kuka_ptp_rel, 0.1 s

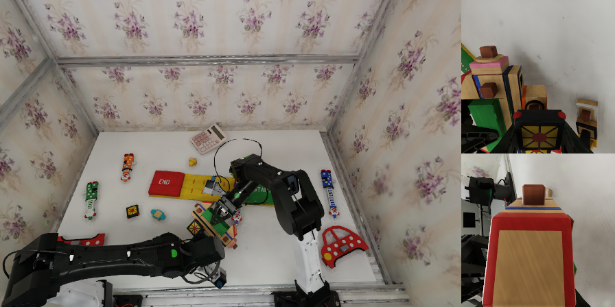R joints 27 122 87 -75 -57 -37, 238 -23 96, -53 67 -52, 51 -24 -83, 52. L joints -75 85 55 -39 -25 68, 152 11 98, 50 -21 -84, -51 71 -49, 42. Camera -126 -59 878, 65 -2 -76, -2 -100 1

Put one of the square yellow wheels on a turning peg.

R: GRIP(10.6)
L: PTP_REL {A1 0.54, A2 0.13, A3 -0.13, A4 0.44, A5 0.28, A6 0.72}
L: GRIP(0.0)
